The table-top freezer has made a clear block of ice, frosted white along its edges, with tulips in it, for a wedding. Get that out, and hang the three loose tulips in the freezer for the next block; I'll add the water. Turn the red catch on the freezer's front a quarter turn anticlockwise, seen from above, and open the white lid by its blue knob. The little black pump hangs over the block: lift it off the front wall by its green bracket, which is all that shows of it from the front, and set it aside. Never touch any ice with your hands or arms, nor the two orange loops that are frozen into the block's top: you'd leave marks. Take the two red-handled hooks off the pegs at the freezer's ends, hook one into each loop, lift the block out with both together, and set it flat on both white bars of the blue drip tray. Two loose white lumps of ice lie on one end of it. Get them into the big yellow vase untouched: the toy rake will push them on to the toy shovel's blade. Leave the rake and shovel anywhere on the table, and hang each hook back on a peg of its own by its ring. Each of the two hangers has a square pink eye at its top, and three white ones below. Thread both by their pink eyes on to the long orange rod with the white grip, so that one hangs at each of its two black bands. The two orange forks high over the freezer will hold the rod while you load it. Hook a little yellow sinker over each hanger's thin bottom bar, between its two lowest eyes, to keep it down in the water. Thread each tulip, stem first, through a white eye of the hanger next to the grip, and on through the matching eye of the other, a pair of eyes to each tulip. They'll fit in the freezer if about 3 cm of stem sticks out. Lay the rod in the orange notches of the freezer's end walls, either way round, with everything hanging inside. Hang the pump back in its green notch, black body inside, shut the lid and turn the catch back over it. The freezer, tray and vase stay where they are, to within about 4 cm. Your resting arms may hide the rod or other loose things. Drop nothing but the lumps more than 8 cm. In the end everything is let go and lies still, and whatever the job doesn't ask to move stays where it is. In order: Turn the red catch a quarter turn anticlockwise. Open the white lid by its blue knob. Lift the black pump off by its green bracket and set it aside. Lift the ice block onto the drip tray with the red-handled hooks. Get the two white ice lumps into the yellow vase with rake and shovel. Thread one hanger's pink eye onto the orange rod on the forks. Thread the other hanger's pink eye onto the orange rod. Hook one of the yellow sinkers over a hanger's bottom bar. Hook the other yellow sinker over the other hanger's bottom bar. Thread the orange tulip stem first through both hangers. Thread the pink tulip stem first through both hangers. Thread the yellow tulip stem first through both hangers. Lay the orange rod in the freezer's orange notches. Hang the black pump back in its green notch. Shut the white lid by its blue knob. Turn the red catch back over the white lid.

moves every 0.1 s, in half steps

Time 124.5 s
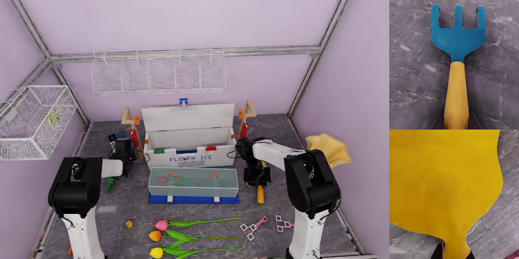C548 R568703343534593487592464482019 L408703387460562567584496554023

L480500497500492504490
L484500497500494504490
L494500498
hold
